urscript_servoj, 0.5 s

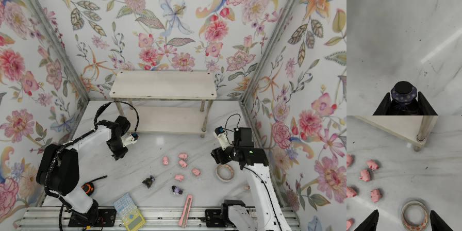R joints -3 56 53 -56 -15 -23, 244 -271 175, 51 23 -83, 42 -91 0, 69. L joints -19 97 68 -61 -5 30, 284 227 67, 3 9 -100, -74 -66 -8, 38. Camera -125 -57 876, 64 0 -77, 0 -100 0
servoj([-0.0464, 0.9749, 0.9283, -0.9796, -0.2533, -0.4043]) # right
rq_move(64) # right
servoj([-0.3317, 1.6976, 1.1875, -1.0680, -0.0855, 0.5160]) # left
rq_move(150) # left

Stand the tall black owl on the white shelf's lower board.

rq_move(61) # right
servoj([-0.3040, 1.7763, 1.2209, -0.9671, -0.0696, 0.8999]) # left
rq_move(164) # left
